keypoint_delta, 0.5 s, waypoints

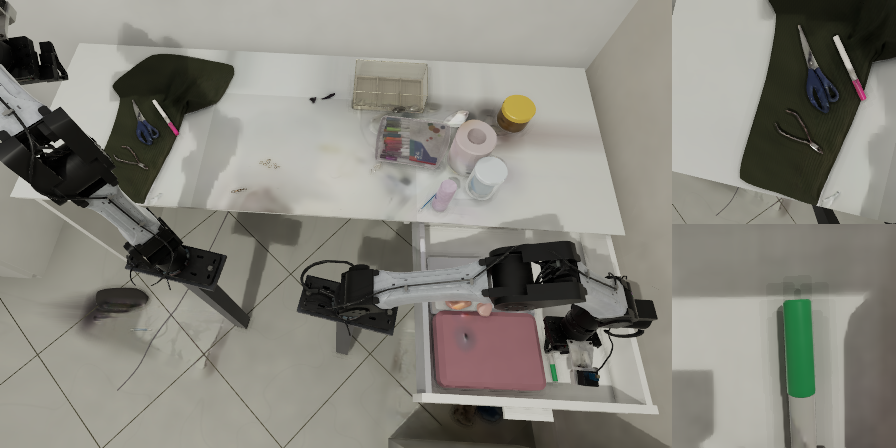R 505 966 118, -3 95 -31, -100 -1 6, 32. L -546 558 541, -7 90 43, 98 0 18, 95. Camera 877, 0 91 41, 100 0 0

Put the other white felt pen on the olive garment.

R496503500465500502528500498 L500500500501499500501500500
